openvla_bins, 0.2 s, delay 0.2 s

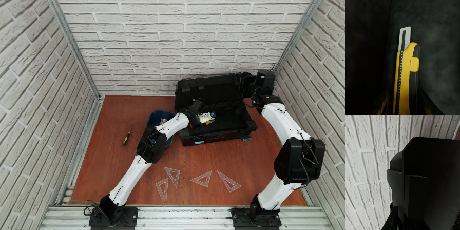R 347 -172 860, -8 -53 85, 5 85 53, 17. L 166 47 1051, 40 17 90, 27 92 -29, 42. Camera 878, 0 -62 -78

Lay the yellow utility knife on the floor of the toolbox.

128 128 128 128 128 128 33 126 118 113 132 130 126 138
